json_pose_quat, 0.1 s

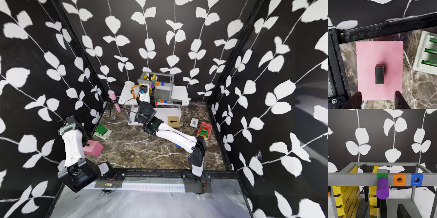R 351 23 491, 98 -17 14, -17 -99 -1, 35. L 162 477 180, 6 34 -94, 98 -17 0, 39. Camera -125 -57 908, 64 0 -77, 2 -100 2
{"right": {"position": [0.351, 0.023, 0.491], "rotation": [0.062, 0.655, -0.058, 0.751], "gripper": 0.035}, "left": {"position": [0.162, 0.477, 0.180], "rotation": [0.113, -0.754, -0.633, -0.132], "gripper": 0.039}}

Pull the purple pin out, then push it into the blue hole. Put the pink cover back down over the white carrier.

{"right": {"rotation": [0.061, 0.655, -0.058, 0.751], "gripper": 0.036}, "left": {"rotation": [0.112, -0.755, -0.633, -0.132], "gripper": 0.040}}
